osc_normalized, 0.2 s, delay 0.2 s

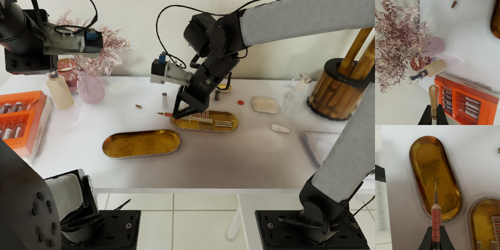R 237 50 116, -4 54 -84, 98 -15 -14, 9. L 232 300 256, 65 11 -75, -74 -13 -66, 7. Camera -182 46 486, 72 -4 -70, -2 -100 4

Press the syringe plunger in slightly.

[-0.031, 0.119, -0.037, -0.012, -0.016, 0.084, 1.00, 0.000, 0.000, 0.000, 0.000, 0.000, 0.000, 1.00]
